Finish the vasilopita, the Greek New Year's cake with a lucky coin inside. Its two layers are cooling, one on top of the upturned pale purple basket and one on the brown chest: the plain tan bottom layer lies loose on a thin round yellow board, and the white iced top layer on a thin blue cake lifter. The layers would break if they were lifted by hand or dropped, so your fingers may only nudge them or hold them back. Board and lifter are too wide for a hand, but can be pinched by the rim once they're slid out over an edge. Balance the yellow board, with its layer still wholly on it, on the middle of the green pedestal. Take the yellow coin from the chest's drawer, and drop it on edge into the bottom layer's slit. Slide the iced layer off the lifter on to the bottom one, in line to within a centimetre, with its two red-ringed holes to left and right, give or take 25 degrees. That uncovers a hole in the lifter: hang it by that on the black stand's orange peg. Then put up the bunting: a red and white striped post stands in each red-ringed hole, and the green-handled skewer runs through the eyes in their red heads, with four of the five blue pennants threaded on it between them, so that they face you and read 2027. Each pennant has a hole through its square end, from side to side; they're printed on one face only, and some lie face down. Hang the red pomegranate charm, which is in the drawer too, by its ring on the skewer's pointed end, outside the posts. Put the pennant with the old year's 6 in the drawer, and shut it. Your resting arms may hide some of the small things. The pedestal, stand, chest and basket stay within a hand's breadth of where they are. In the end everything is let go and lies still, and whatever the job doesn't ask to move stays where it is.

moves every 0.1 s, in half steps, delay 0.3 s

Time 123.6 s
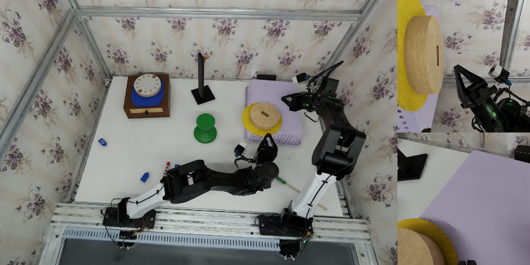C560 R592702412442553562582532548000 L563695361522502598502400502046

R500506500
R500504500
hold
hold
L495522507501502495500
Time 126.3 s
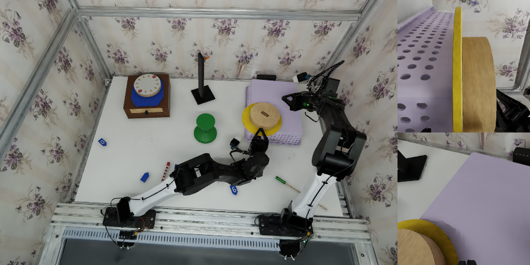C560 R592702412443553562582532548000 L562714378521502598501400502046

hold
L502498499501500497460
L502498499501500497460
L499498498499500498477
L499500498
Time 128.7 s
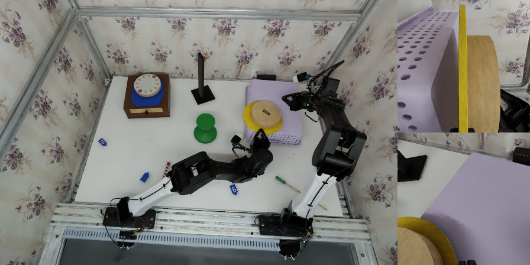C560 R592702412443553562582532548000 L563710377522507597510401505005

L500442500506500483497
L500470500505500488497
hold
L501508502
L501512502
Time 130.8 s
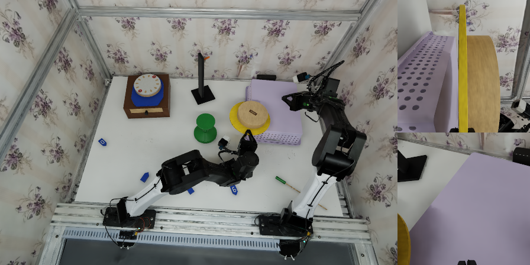C560 R592702412443553562582532548000 L544704374514503599503400503005

L369476488502480492497
L374478489503480494497
L378478489503482494497
L401480492501484495497
L417486492501488497497
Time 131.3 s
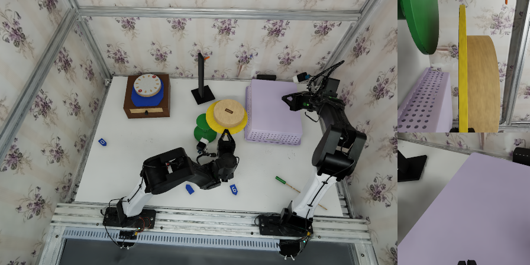C560 R592702412443553562582532548000 L522702372504502600501400502005

L449486495502492499497
L468490497
L481492499
L483494498
L483496498
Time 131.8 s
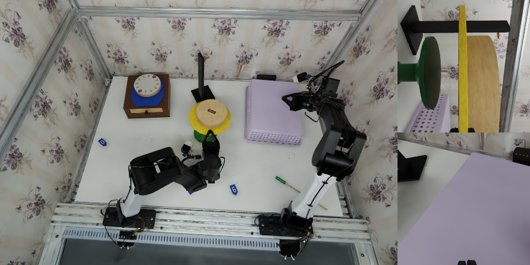C560 R592702412443553562582532548000 L507700370497501600500400501005

L483498498
L484496500
L489492502
L494494501
hold
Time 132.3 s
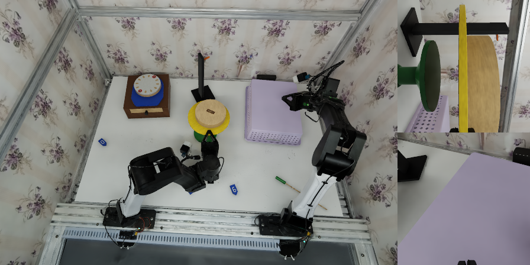C560 R592702412443553562582532548000 L505700370497501600500400501005

L502504499
L502504499
L502504499
L502504499
L502504499
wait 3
L497510499499502498497
L493518500500502496497
L491530501
L492534502
L495536503501500495497
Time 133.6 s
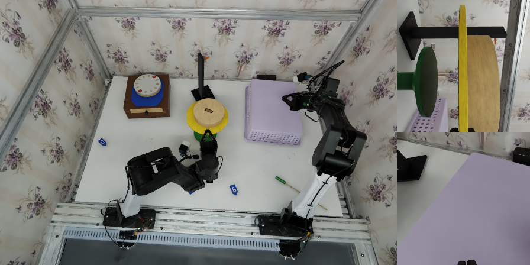C560 R592702412443553562582532548000 L504700370496501600500400501005

L498538504
L499534503499500498497
L499532503
L499524503
L499520503
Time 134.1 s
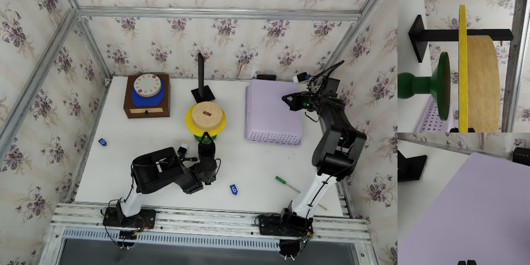C560 R592702412443553562582532548000 L503705370495501600500400501005

L499516503
L499514503
L499514503
L499512503
L499508503
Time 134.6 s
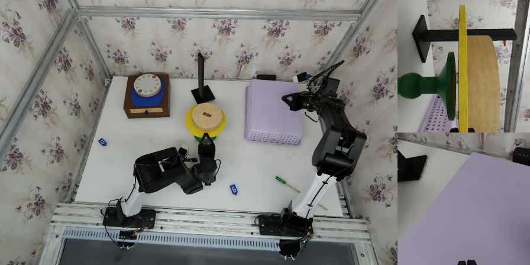C560 R592702412443553562582532548000 L503706370495501600501400501005

hold
hold
hold
hold
L502500499499502503540
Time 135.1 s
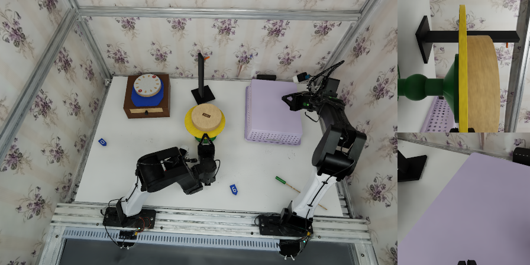C560 R592702412443553562582532548000 L502708370495502600499400502005

L502500499499502503540
L500502500499500503531
L500504500499500505506
L499504498
L499504498
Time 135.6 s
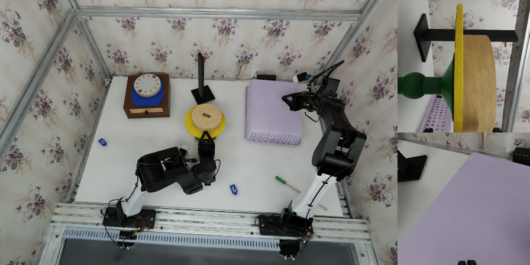C560 R592702412443553562582532548000 L503707370496501600498400501044

L499504498
L499504498
hold
hold
L497500499500498500500
L495498499
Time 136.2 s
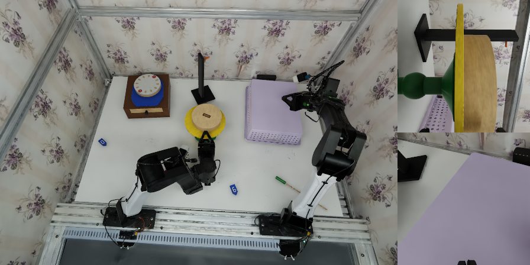C560 R592702412443553562582532548000 L503708370496501600499400501048

L493506476499496498500
L492514454497494499500
L494518437494494501500
L499518429489496502500
L497506442488498502500
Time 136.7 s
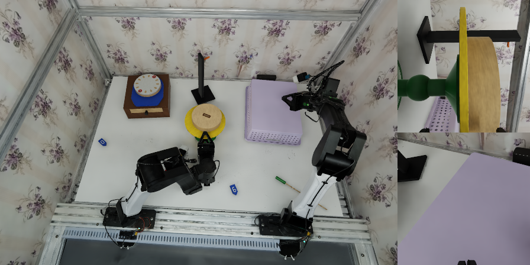C560 R592702412443553562582532548000 L502709369495502600501400502048

L496494456488500502500
L488480479486506512500
L481476495483512526500
L463464516477522541500
L452454532472528551500
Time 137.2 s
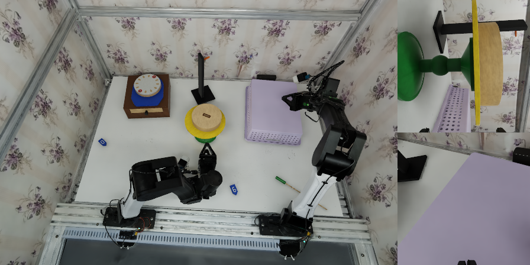C560 R592702412443553562582532548000 L504711357498509600507401509048

L436456541467538563500
L433466541461546573500
L421478543457556582500
L411484546452562590500
L404478557457564589500
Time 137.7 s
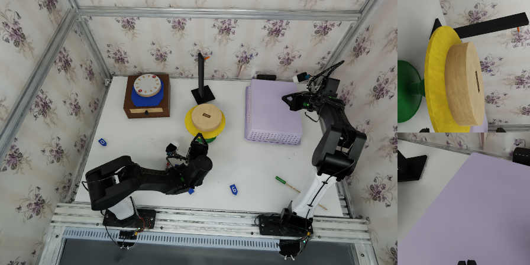C560 R592702412443553562582532548000 L493698363506522597529406519048

L404470562459568586500
L398484568462568586500
L393496571462566586500
L391518579464562585500
L389534584465556584500
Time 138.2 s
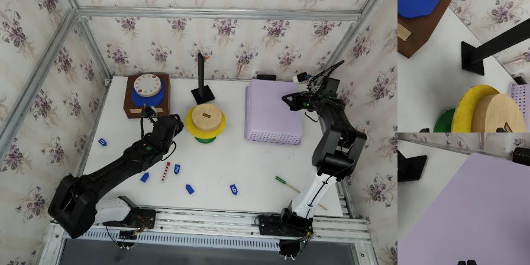C560 R592702412443553562582532548000 L465688382510552585577442526048

L396548580471548574500
L405552580477540564500
L434542561487526542500
L458528547493514525500
L482502529502508511500
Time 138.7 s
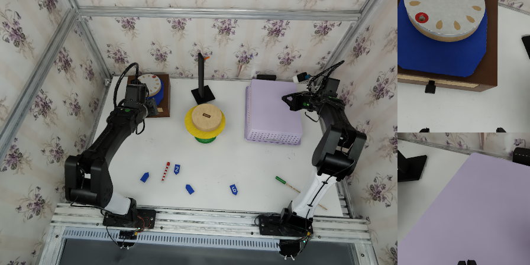C560 R592702412443553562582532548000 L442695398501572569598486514048

L494482526507504505500
L497474523510502501500
L499474522509500499500
L499474522511498498500
L499476522510498497500
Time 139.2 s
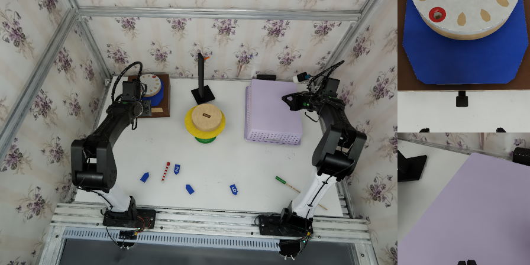C560 R592702412443553562582532548000 L435704402496578563600501505048

L499480519508498498500
L499486514506498499500
L501494509
L500500504
hold
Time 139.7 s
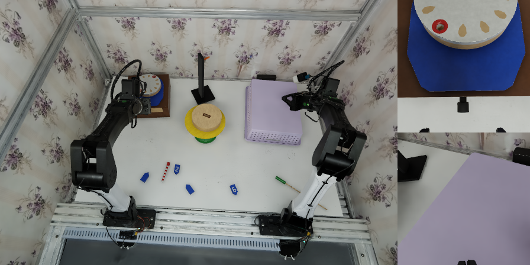C560 R592702412443553562582532548000 L435701404496576565600501505048

hold
hold
hold
L502520511506500499500
L501536522511500498500
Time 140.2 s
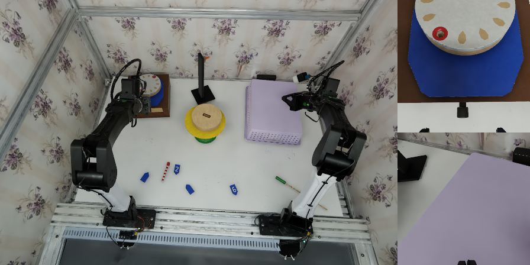C560 R592702412443553562582532548000 L435700405496575566600501505048

L501568518508500498500
L499588510
L497588506500500500500
L495576507
L496560509500500500500
L497552506
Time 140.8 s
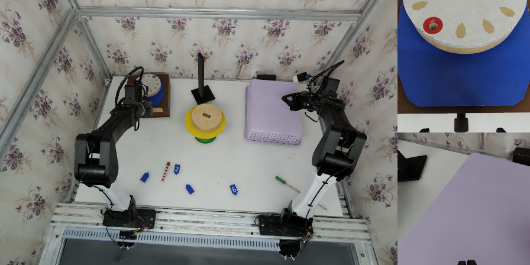C560 R592702412443553562582532548000 L435711408496574568600500505048

L498534501498500501500
L499524494
L498514492
L499512491
L499512491
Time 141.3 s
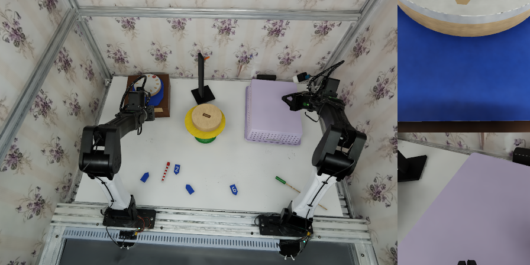C560 R592702412443553562582532548000 L434721409496574567600500506048

L499512491
L499512491
L499510491
L499506494
L500502496
hold
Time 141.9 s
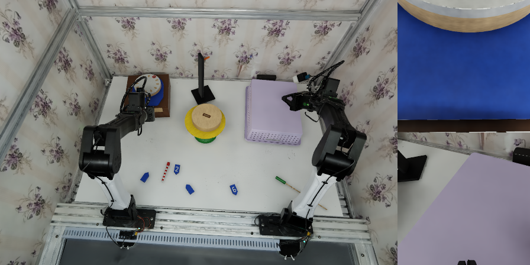C560 R592702412443553562582532548000 L434722409496574567600500506048

hold
L499502498497500499495
L499500498497500499495
L499500498497500499490
L499500498498500501490
L498498501498500501490
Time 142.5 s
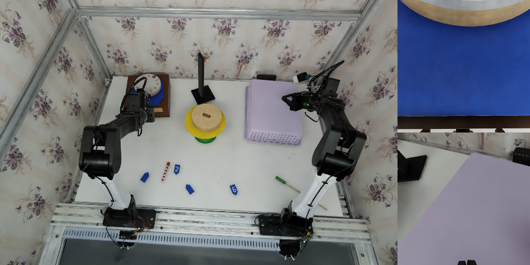C560 R592702412443553562582532548000 L434723408496574567600500506044

L498498501500500500490
L499496503500500500490
L500496504500500500490
L500496504500500500490
L500494504503500501490
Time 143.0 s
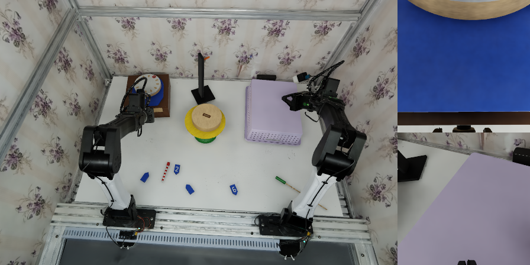C560 R592702412443553562582532548000 L434723408496575566600501506027

L500496504503500501492
L500496504503500501492
L499496505503500501495
L499496505503500501495
L500496504503500501505
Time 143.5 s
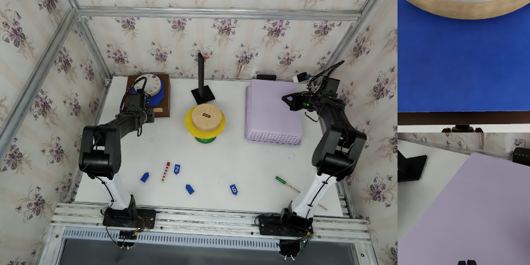C560 R592702412443553562582532548000 L435723408497576565600500505016

L500496504
L500496504
L499496503
L499496503
L499496503
L499496503
L499496503
L499496503
L499496503
L499496503
L499498503
L499498503
L498496489
L500494477
L501496458
L502496439
L501496426
L502496423
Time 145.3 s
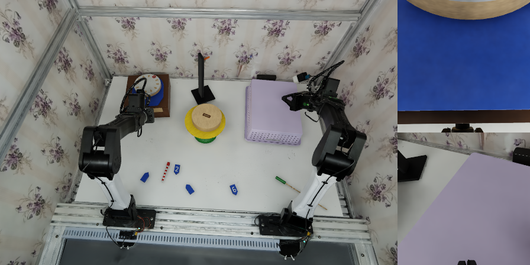C560 R592702412443553562582532548000 L435723407496575566600500505016

L502496423
L503496425
L502496432
L502496439
L501496458
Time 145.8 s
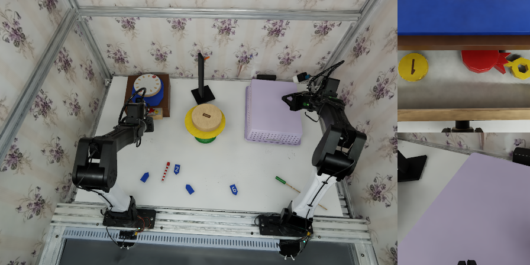C560 R592702412443553562582532548000 L435723394497574567600500505016

L500496472
L499496482
L500496484
L500496484
L499496487
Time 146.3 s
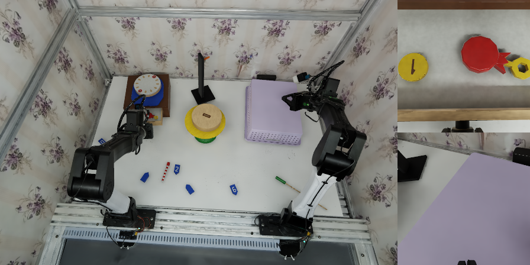C560 R592702412443553562582532548000 L435723388497574567600500505016

L498496489
L500496496
L499496498
L499496503
L499496503
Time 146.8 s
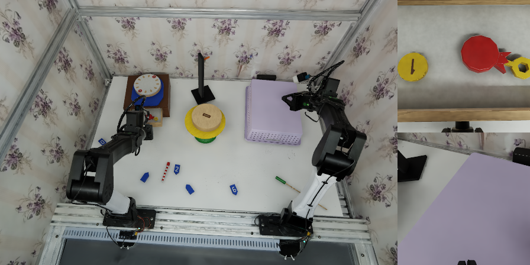C560 R592702412443553562582532548000 L435723386496575566600501505016

L499496503
L500496504
L500496504
L500496504
L500496504
L500496504
L499500498497498499525
L499504494496498500525
L500494484488500500515
L500494472479500500500
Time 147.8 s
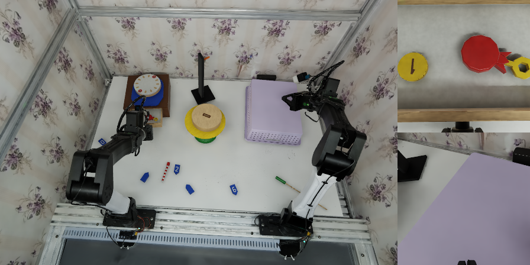C560 R592702412443553562582532548000 L435723386496575566600501505021

L500494472470500501500
L500498472465502499500
L500510468453502499500
L499518462444502500500
L502518464435502498500
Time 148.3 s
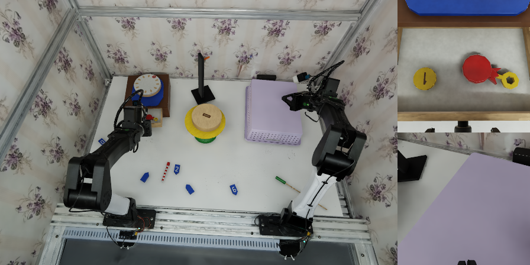C560 R592702412443553562582532548000 L435713388496574567600501506040

L504520463425504497500
L505512476429502497500
L505504488435502496500
L506518487454502496500
L505536485467502496500
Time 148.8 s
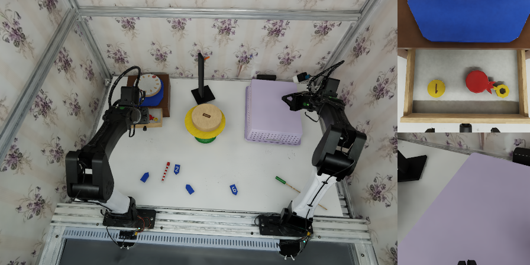C560 R592702412443553562582532548000 L434701393495585552600502507040

L507556468470502496500
L506556471473504497500
L507554475475502496500
L507554475475502496500
L507554475476502498500
